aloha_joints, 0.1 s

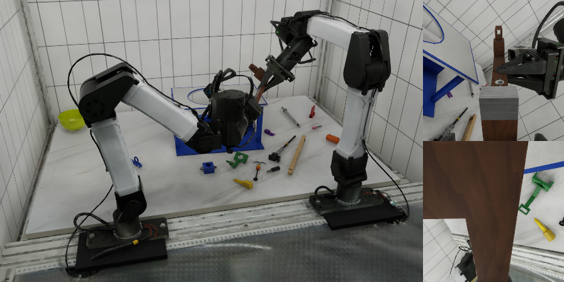R joints 13 90 93 -78 -37 42, 287 -138 254, 8 63 -77, -38 -70 -61, 12. L joints -87 79 38 42 -59 -50, 161 -44 258, 88 -48 -1, -30 -56 77, 55. Camera -759 259 685, 85 -19 -49, -22 -98 0
[-1.515, 1.387, 0.659, 0.726, -1.033, -0.878, 0.60, 0.222, 1.565, 1.630, -1.364, -0.638, 0.728, 0.13]

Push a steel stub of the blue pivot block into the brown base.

[-1.486, 1.416, 0.680, 0.754, -0.989, -0.902, 0.59, 0.222, 1.565, 1.630, -1.364, -0.638, 0.728, 0.00]
